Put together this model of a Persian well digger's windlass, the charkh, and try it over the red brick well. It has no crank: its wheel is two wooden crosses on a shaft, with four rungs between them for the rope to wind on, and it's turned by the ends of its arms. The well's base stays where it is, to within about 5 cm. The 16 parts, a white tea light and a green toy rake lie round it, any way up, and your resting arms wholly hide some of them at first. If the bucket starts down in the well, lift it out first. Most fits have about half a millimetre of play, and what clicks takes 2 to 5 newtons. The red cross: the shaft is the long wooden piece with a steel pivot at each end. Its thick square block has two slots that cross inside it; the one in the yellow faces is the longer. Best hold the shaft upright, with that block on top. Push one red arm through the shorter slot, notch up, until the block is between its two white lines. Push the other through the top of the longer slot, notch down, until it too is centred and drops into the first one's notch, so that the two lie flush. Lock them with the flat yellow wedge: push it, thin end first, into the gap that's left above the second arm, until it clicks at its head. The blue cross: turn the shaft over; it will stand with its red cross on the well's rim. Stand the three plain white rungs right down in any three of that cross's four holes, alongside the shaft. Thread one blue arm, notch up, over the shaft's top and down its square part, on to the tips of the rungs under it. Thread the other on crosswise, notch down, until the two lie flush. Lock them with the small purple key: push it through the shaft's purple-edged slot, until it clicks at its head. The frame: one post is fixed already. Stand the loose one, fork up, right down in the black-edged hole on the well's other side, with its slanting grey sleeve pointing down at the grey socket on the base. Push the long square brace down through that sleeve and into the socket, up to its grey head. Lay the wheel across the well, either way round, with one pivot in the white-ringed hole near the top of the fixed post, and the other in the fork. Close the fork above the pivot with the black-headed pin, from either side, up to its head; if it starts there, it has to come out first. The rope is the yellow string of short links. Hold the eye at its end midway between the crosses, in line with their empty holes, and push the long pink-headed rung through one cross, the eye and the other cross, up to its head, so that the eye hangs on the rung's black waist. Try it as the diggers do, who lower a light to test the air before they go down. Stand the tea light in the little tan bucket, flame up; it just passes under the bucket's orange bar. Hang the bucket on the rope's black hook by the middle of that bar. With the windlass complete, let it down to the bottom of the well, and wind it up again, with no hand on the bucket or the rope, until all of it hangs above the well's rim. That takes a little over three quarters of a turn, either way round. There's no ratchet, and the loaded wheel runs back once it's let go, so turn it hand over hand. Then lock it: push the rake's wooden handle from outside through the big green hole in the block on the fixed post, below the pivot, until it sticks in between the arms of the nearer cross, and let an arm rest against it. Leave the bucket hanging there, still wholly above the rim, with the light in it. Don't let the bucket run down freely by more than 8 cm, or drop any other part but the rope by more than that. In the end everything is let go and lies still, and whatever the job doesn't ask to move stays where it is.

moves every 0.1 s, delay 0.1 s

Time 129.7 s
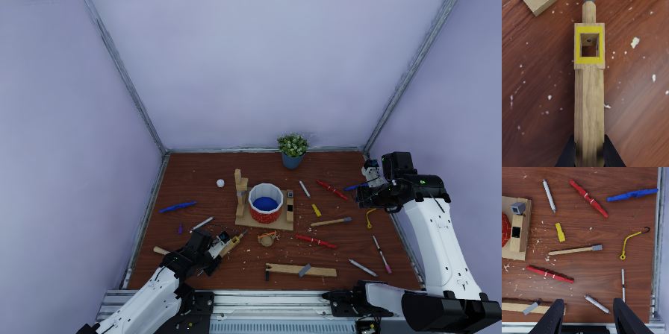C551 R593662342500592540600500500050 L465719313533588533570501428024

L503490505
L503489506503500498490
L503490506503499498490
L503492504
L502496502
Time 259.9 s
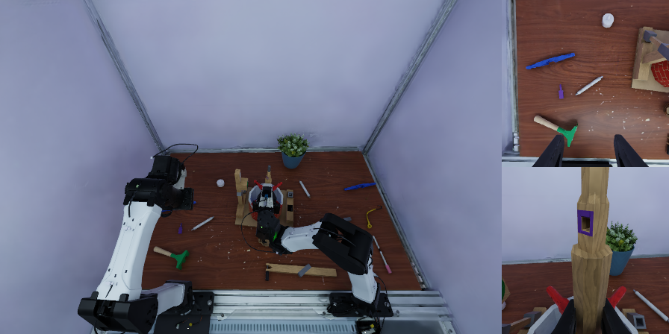C551 R514680370512499599599501488024 L441661343500591541600500501050

R497507501
R497503500
R497501500
R497501500
R496501500
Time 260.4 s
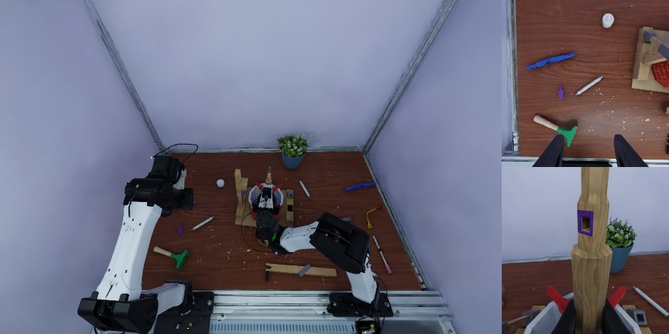C551 R514682371513500599599501487024 L441661343500591541600500501050

R496501500
R497502500
R499504500
R500504500
R500502500
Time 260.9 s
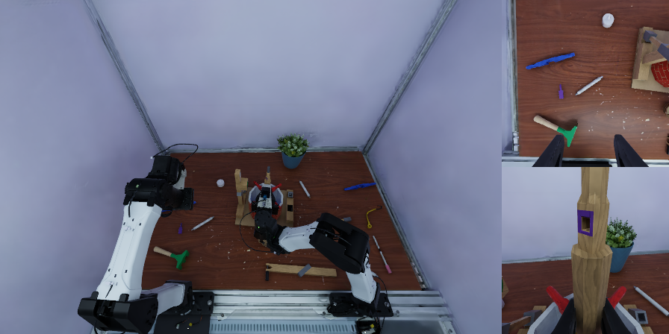C551 R513682371514500599599501486024 L441661343500591541600500501050

hold
hold
hold
R499502500
R498506500
R498506500
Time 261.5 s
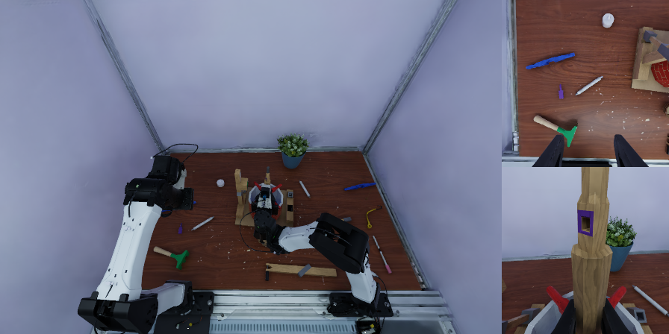C551 R513683371514501599599499486024 L441661343500591541600500501050

R499506500
R499504500501499503490
R500504500502499503490
R500506499501499503490
R500505499
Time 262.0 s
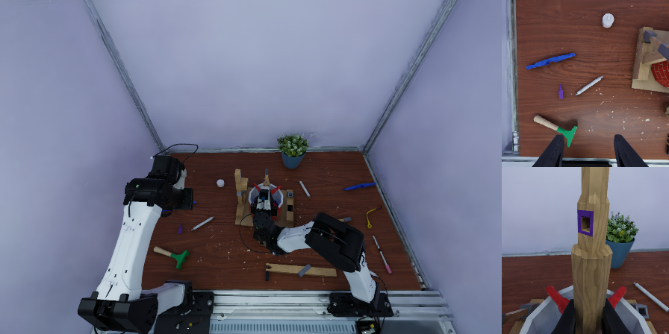C551 R513686371514502599599499486024 L441661343500591541600500501050

R500503499
R500503499
R501503499
R501503499
R501503499
R500503499
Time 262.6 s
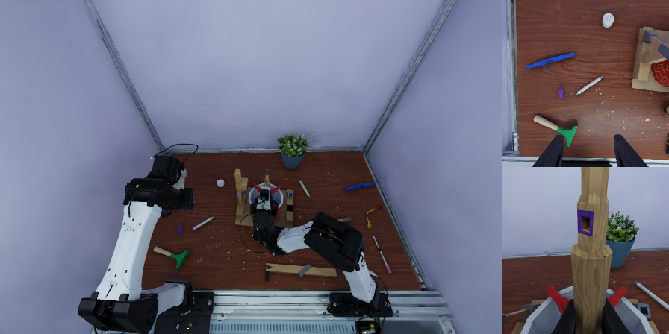C551 R513687371514501599599500486024 L441661343500591541600500501050

R501503499
R501503499
R501503499
R500503500
R500503500
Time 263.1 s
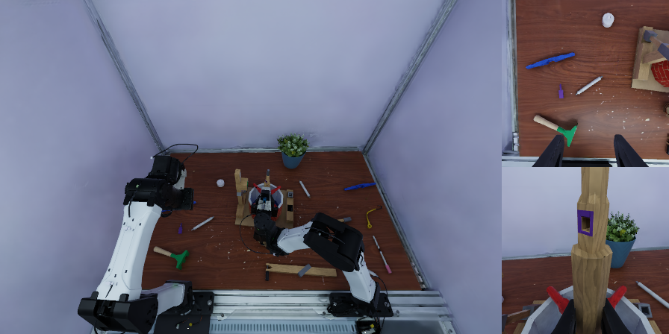C551 R513687370514501599599502486024 L441661342500591541600500501050

R500503500
R500503500
R501503500500501498514
R500503500500501498514
R500503500499500498512
hold
R500498500
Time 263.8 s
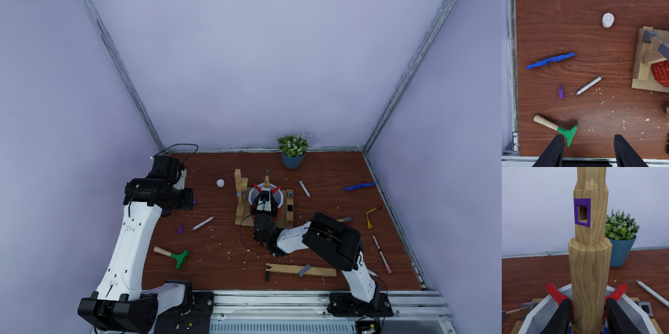C551 R513688371514501599599501486036 L441661342500591541600500501050

R500497500
R500497500
R500497500
R500497500
R500496500
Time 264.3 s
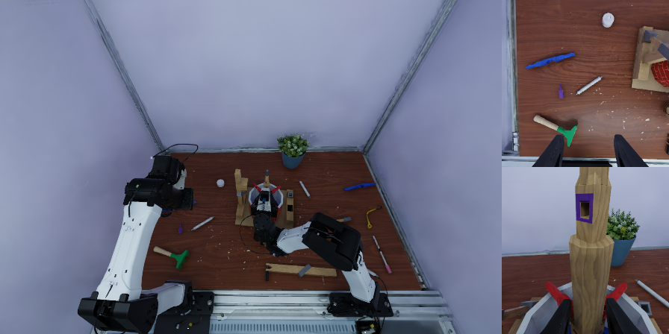C551 R513688371514502599599500486036 L441661342500591541600500501050

R500496500
R500496500
R500496500
R501496500
R501496500
R500497500
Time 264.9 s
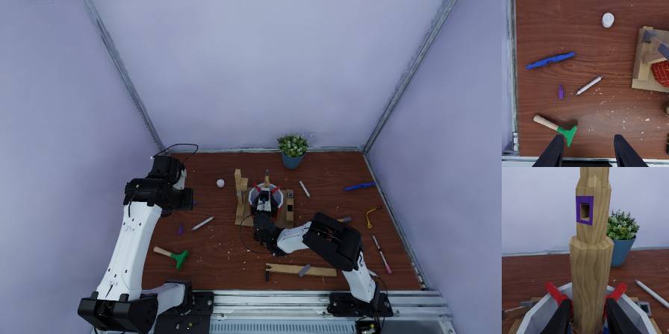C551 R513688371514502599599500486036 L441661342500591541600500501050

hold
hold
hold
R499501491 L500497503499503501481
R498500482 L501493506498506501481
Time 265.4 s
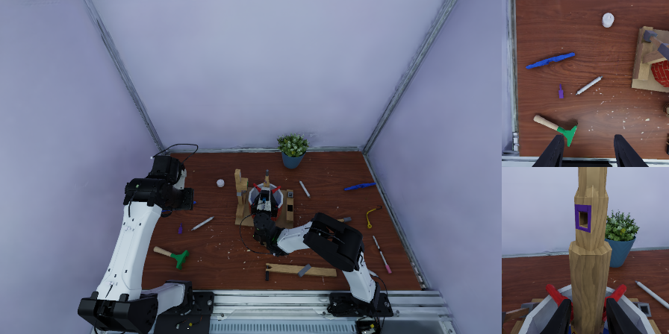C551 R513687370514501599599500486036 L441661342500591541600500501046

R496499474 L502505513495513503489
R497497471 L502517519494518504500
R498492477498500505513 L502532519492521504500
R499489483497499508513 L502539519493523504500
R500489490496499508507 L502533517495520503500
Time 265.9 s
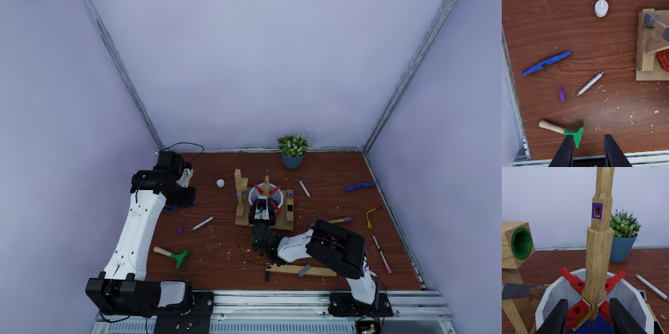C551 R509686361509503600600500491046 L441667346502595531599503485031

R500492495494497509500 L502533516497520502500
R498498499492495508500 L502535516497521502500
R497500500492494508500 L502532513497518501500
R497499502491494510500 L502535513496520502500
R497499502489493511500 L501537512496521502500
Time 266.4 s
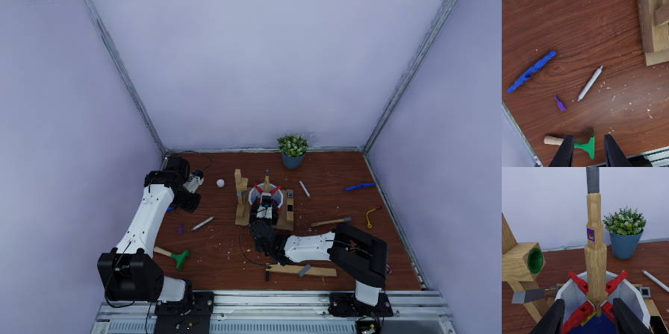C551 R509681358503509600599511496049 L442682349505598521592504462031

R498499503490495509500 L501530509497517501500
R500497504489495511500 L501533507495519502500
R500499504487495513500 L501534507495521503500
R503500502484495515500 L501540505493524504500
R505499501482495517500 L502543503491526505500
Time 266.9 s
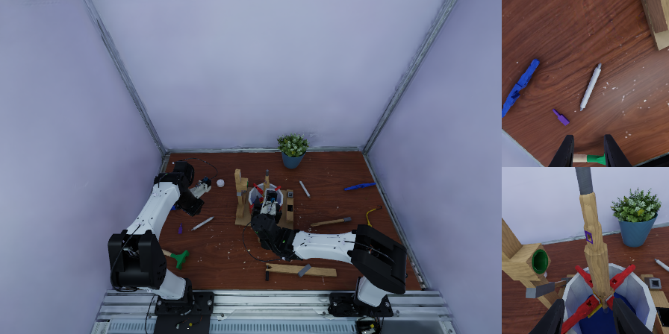C551 R509679358493522597598522502049 L442695351506599512581502442031

R506502498480496517500 L501543502492525506500
R507505496479496518500 L501542502493525506500
R507509494477497518500 L501539502495519505500
R507510492477497518500 L500536502497514504500
R506510491476498519500 L500523503499509503500
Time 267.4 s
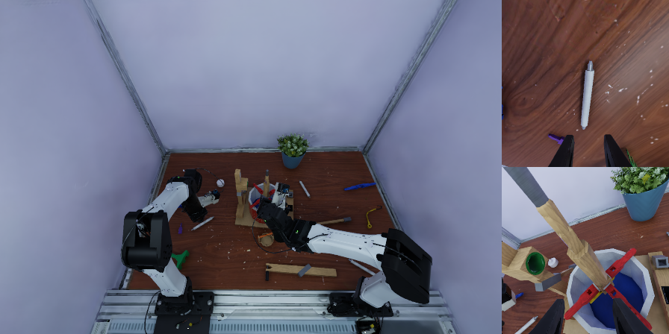C551 R513679357482541589591542499049 L442711350502600500563499423031

R506509489477499519500 L500513503500506502500
R505508488477499520500 L501505503500504501500
R503507487477500520500 L501504501
R502507487477500520500 L501504498
R502509486477500520500 L501504498
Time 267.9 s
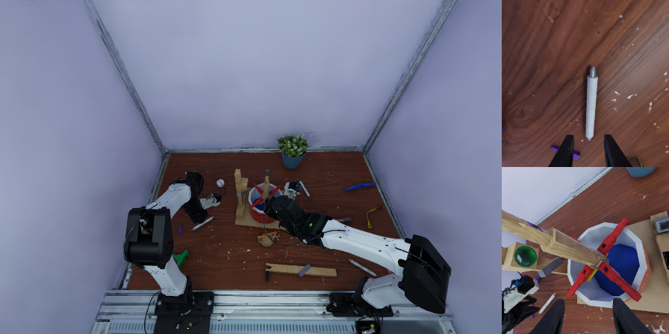C551 R517681353469558576579560487049 L441715351500600501559501419031

R501508486478500520500 L501504498
R500508485478500520500 L501503498
R499509484478500520500
R499509485478500520500
R498507486478500521500
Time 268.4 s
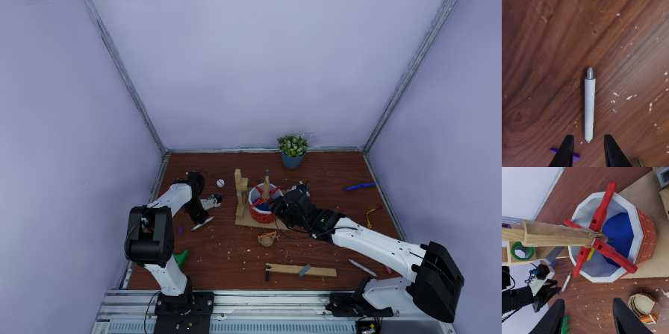C551 R518683348454565560563572471049 L442716351500600499558500419031

R498505486479499522500
R496502487480499522500
R495499488481498523500
R493494490482498525500
R494492491483498525500
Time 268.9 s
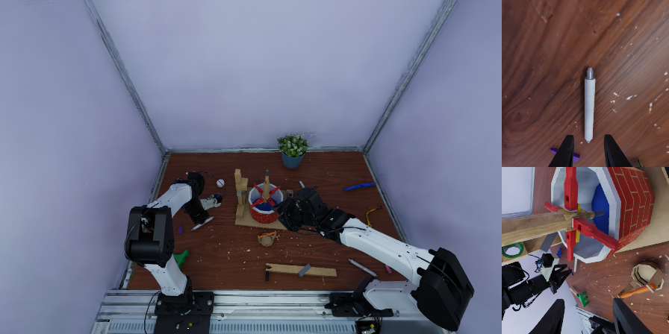C551 R519685343438565544545575451049 L442716351500600499558500419031

R493489491485497524500
R492486492488496523500
R492485493490496520500
R495488496492497516500
R498491498494498513500
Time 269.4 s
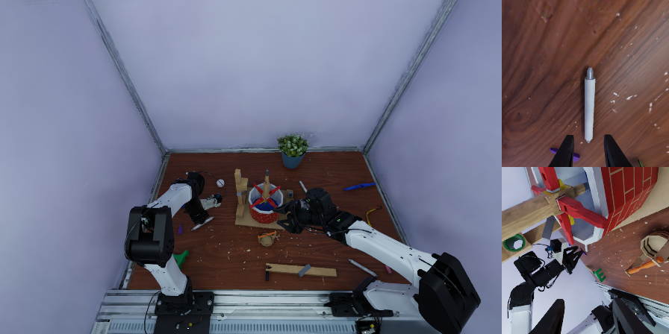C551 R519684339423555532527574438049 L442716351500600499558500419031

R499494500496499509500
R498495501498500506500
R497494502500500504500
R498495503501500503500
R498497503
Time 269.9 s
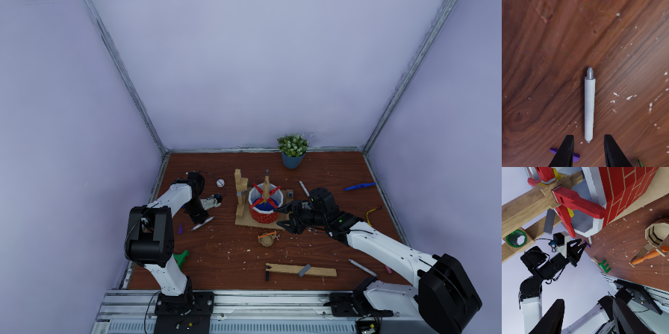C551 R519683339419551529522573435049 L442716351500600499558500419031

R498497503
R499498503
R500500503
R500501502
R500502501
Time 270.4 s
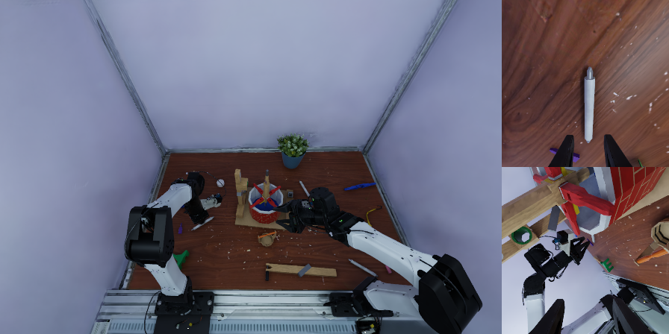C551 R519681339418548529521574436049 L442716351500600499558500419031

R500503500
R500503500
R500503500
R500502500
hold
hold
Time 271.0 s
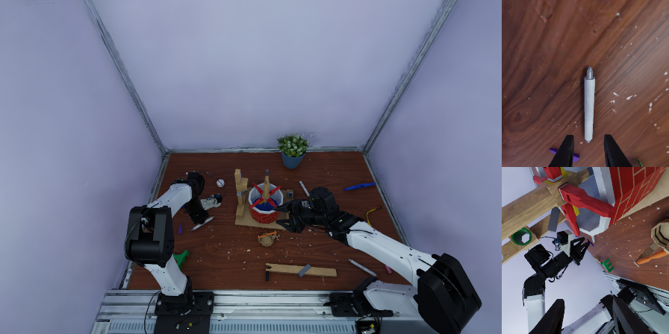C551 R519682339418548529521574436049 L442716351500600499558500419031

hold
L501508503501500500500
L502514504502501500500
L502516505
L502515505
L501511507
L501510505
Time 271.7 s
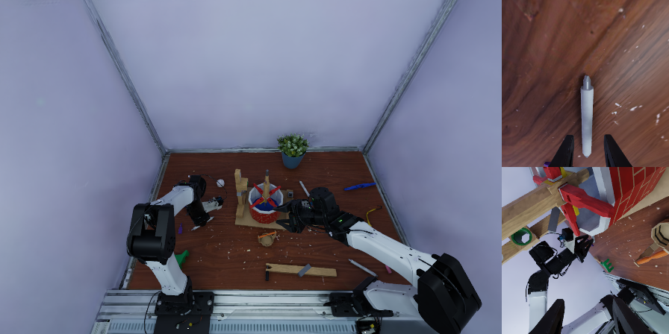C551 R519682339418548529521574436049 L442721351500600499557499418031

L501507504
L500506503
L500506502501501500500
L500508500500500500500
L500508499
